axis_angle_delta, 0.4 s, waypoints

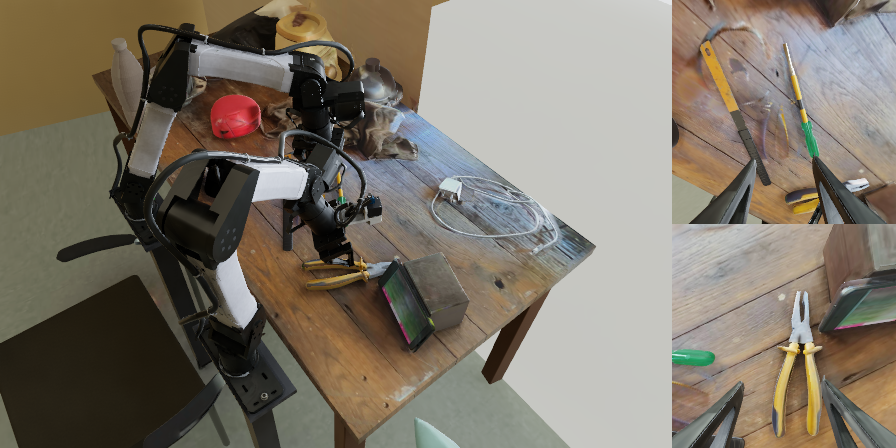R 292 -156 66, 40 -20 -89, -44 -90 0, 77. L 366 33 118, 16 10 -98, 67 -74 3, 55. Camera -117 -688 891, 39 54 -75, 81 -59 0

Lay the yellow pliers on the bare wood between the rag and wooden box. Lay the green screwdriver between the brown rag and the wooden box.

right position: 0.4 -2.9 -1.9; rotation: -0.32 -0.36 -0.88 4.2; gripper: 7.8
left position: 2.0 -4.6 -4.8; rotation: 0.04 0.13 0.99 15.9; gripper: 5.4
